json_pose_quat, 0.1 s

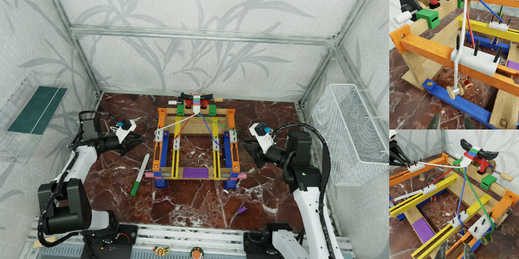R 265 -177 294, 59 71 -38, 77 -64 0, 16. L 331 225 184, 48 -78 -40, -85 -52 0, 21. Camera -155 -23 967, 57 3 -82, 6 -100 0
{"right": {"position": [0.265, -0.177, 0.294], "rotation": [0.239, -0.752, -0.353, -0.503], "gripper": 0.016}, "left": {"position": [0.331, 0.225, 0.184], "rotation": [0.267, 0.728, -0.409, 0.481], "gripper": 0.021}}

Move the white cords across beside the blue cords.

{"right": {"position": [0.265, -0.177, 0.297], "rotation": [0.238, -0.750, -0.355, -0.506]}, "left": {"position": [0.335, 0.215, 0.176], "rotation": [0.284, 0.715, -0.421, 0.480], "gripper": 0.022}}
